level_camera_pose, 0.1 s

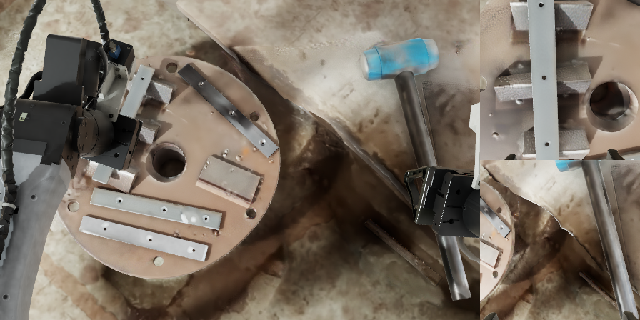R 229 772 186, -26 82 52, 95 30 0, 76. L -166 881 277, 13 95 28, 94 -3 -33, 54. Camera 1049, 0 96 27, 100 0 0
R557693297474582552595530500076 L458720319513595528594497467054

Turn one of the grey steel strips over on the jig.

L457721321508595531594503466055
